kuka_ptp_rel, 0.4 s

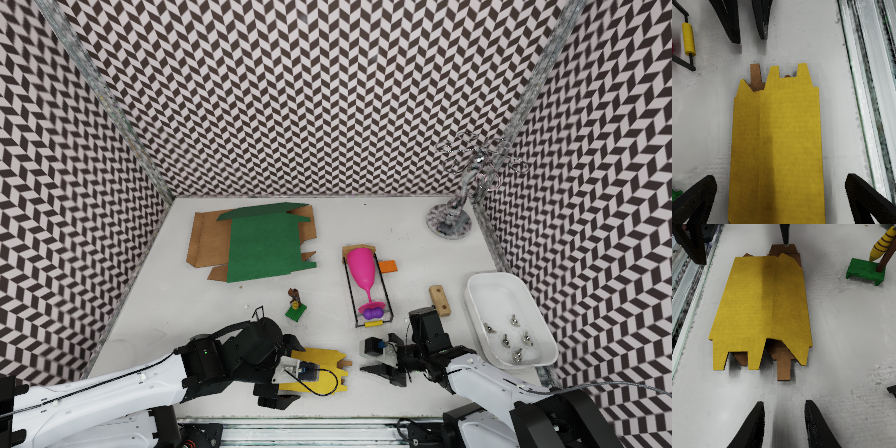R joints 17 70 13 -2 -51 -53, 155 -118 33, 7 84 -54, 100 -9 0, 30. L joints -58 68 33 -21 12 37, 124 39 71, 9 -58 -81, -98 9 -18, 91. Camera -42 -53 797, 64 0 -77, 0 -100 -1

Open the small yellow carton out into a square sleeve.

R: PTP_REL {A1 5.50, A2 4.38, A3 -1.68, A4 11.39, A5 2.96, A6 7.10}
R: GRIP(31.4)
L: PTP_REL {A1 0.02, A2 0.11, A3 0.19, A4 -0.12, A5 -0.04, A6 0.08}
L: GRIP(91.4)
